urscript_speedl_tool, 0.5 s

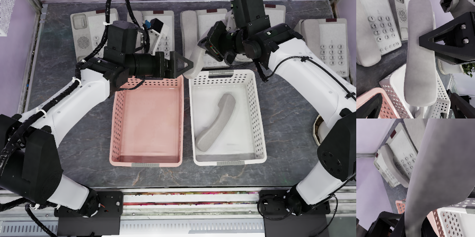R 61 617 412, -60 70 39, 64 71 -29, 19. L -5 621 354, 84 47 26, 54 -73 -41, 91. Camera 796, -1 95 30, 100 1 0

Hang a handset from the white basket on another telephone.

speedl(in_tool([0.000, 0.000, 0.000, 0.00, 0.00, 0.00]), a=5) # right
rq_move(255) # right
speedl(in_tool([-0.024, -0.005, 0.067, -0.01, -0.01, -0.04]), a=5) # left
rq_move(5) # left
